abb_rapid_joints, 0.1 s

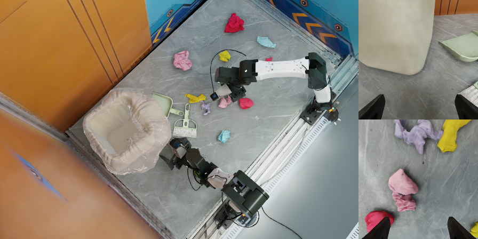R joints 37 119 100 -63 1 -38, 349 -46 74, 12 6 -99, 96 -27 10, 76. L joints -2 90 20 44 -9 2, 375 322 61, 89 14 -43, 11 -99 -11, 92. Camera 190 471 1410, 17 -20 -97, -74 -67 1
T_ROB_R: MoveAbsJ [36.5,119.5,99.9,-62.5,1.0,-37.6], vmax, fine, tool0;
T_ROB_R: g_MoveTo 75.5;
T_ROB_L: MoveAbsJ [-1.8,89.8,19.6,44.4,-9.3,2.0], vmax, fine, tool0;
T_ROB_L: g_MoveTo 92.2;

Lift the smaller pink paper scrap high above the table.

T_ROB_R: MoveAbsJ [38.1,123.9,107.0,-71.0,0.4,-39.6], vmax, fine, tool0;
T_ROB_R: g_MoveTo 74.5;
